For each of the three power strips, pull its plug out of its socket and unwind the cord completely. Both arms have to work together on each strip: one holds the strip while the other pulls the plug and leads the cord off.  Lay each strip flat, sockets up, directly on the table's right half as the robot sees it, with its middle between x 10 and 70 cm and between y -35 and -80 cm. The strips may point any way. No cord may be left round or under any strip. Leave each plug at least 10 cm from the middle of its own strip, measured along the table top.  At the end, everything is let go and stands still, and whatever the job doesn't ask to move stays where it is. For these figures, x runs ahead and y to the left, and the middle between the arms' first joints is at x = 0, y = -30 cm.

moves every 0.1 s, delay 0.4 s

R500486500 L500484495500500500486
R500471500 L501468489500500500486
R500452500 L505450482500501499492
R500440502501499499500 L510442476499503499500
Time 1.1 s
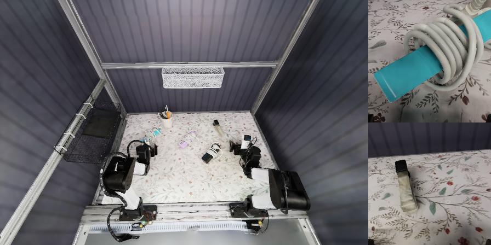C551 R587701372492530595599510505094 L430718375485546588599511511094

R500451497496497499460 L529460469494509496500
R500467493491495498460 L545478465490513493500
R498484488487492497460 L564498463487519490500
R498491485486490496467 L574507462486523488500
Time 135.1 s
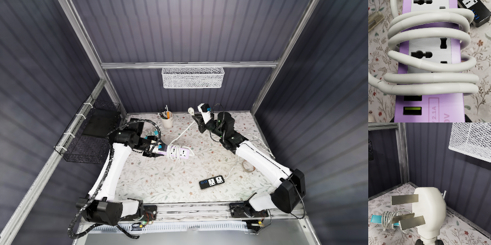C551 R510637374429514569570497572010 L473664334565574515478537410049

R490507475491493497490 L514471521530492508490
R492501473492494498490 L514470523528488506490
R493497473494494499490 L515469525528486504490
R494499475494495499490 L515466525527482501490
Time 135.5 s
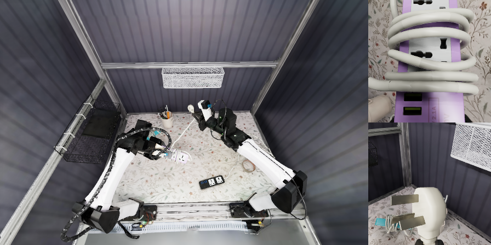C551 R509632373428515568569497573010 L472666334545585527464545418049

R494503477493495499490 L515466524526480499490
R496507480492496498490 L515466523524478495490
R497509482492496498490 L516468523524476492490
R501513482492496497490 L517470523523473489490
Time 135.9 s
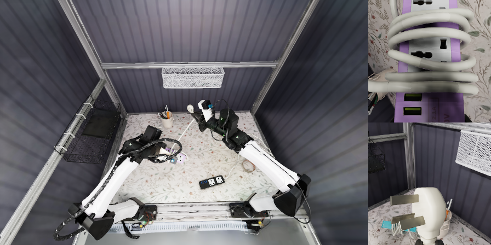C551 R508627368427512567567498574010 L470668335520588544458548423049

R505517483491497496490 L518473522523471487490
R512524482490498495490 L517473521525468482490
R519533484488500493490 L516471519527466478490
R514536488488500493490 L516471516523475477490
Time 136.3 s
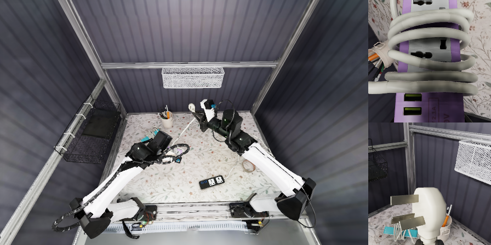C551 R510622366427508568568498573010 L468667337498581559465554424049

R505534491488498493490 L518473513519484478490
R498532494489497494490 L519474511514492480490
R496532495488497494490 L522476509512496481490
R496532494488497494490 L524477509510499481490
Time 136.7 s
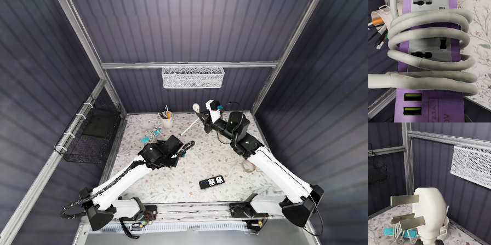C551 R515620362429506570570498571010 L468666341478570568484566427049

R496531494489497494490 L525478509510500481490
R495530494489496494490 L524480510509501482490
R493530493489495494490 L523484510508501484490
R492527493490495494490 L521487509507501486490
